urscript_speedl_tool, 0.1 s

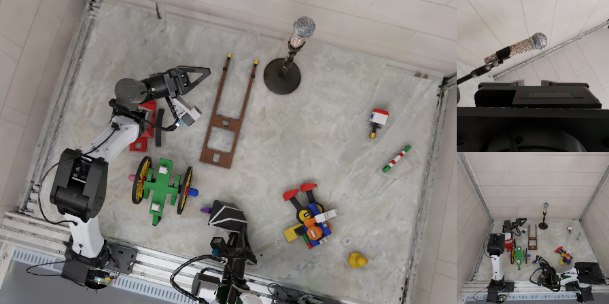R 34 1082 -79, 16 37 91, -86 50 -5, 22. L -57 890 316, 96 -16 24, -4 -90 -43, 20. Camera 1139, 0 99 13, 100 0 0

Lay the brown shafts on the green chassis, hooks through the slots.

speedl(in_tool([0.005, -0.002, -0.082, 0.00, 0.00, 0.00]), a=5) # right
rq_move(194) # right
speedl(in_tool([-0.065, -0.102, -0.009, 0.52, -0.11, -1.04]), a=5) # left
rq_move(178) # left
